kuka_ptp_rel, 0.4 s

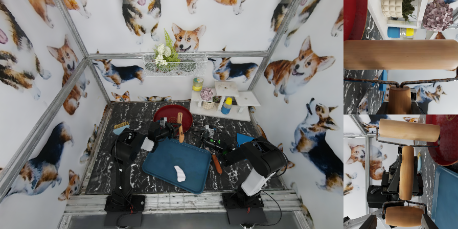R joints 20 98 22 74 -36 89, 319 -68 148, 52 85 -4, -4 -2 -100, 50. L joints -24 114 48 63 35 -89, 398 5 128, 49 -87 -11, 10 -7 99, 23. Camera -129 52 875, 64 0 -77, -2 -100 -2

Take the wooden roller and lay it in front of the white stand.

R: PTP_REL {A1 0.19, A2 -0.34, A3 -0.02, A4 -0.56, A5 0.51, A6 -0.30}
R: GRIP(49.5)
L: PTP_REL {A1 0.07, A2 0.13, A3 0.14, A4 -0.07, A5 0.21, A6 0.12}
L: GRIP(0.0)
